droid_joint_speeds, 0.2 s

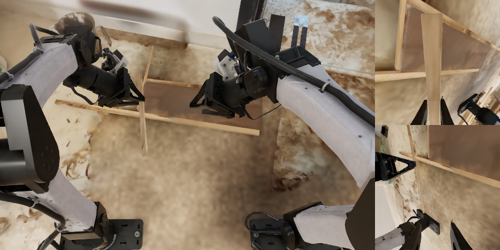R joints 20 86 64 -47 -38 34, 268 -15 156, 5 69 -72, -7 -72 -69, 34. L joints 3 104 72 -58 37 -6, 329 148 86, 4 -59 -81, 14 -80 59, 15. Camera -9 -11 704, 39 4 -92, 0 -100 -5

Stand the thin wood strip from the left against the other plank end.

[0.06, 0.01, 0.00, 0.03, 0.03, 0.05, 0.63, -0.32, 0.07, 0.04, 0.18, 0.29, -0.06, 1.00]
